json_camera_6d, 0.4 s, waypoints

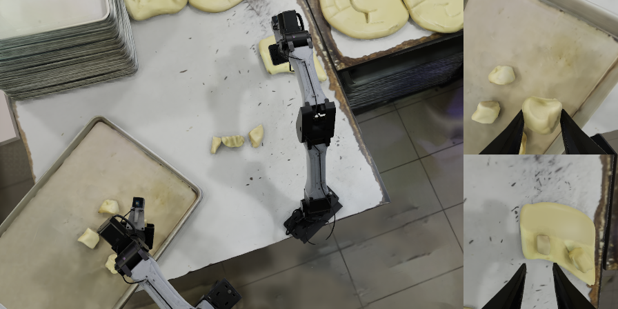R 166 -335 1461, -8 -8 99, 96 -28 5, 42. L -281 216 1301, -11 -19 97, 98 11 14, 51. Camera 1459, 0 -21 -98
{"right": {"position": [0.166, -0.335, 1.461], "rotation": [-0.274, -0.957, -0.095, 0.959, -0.280, 0.054], "gripper": 0.042}, "left": {"position": [-0.281, 0.216, 1.301], "rotation": [0.132, -0.975, -0.180, 0.985, 0.108, 0.135], "gripper": 0.051}}

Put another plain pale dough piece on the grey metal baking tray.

{"right": {"position": [0.166, -0.335, 1.461], "rotation": [-0.274, -0.957, -0.095, 0.959, -0.280, 0.054], "gripper": 0.043}, "left": {"position": [-0.291, 0.236, 1.321], "rotation": [0.157, -0.969, -0.192, 0.987, 0.146, 0.069], "gripper": 0.050}}
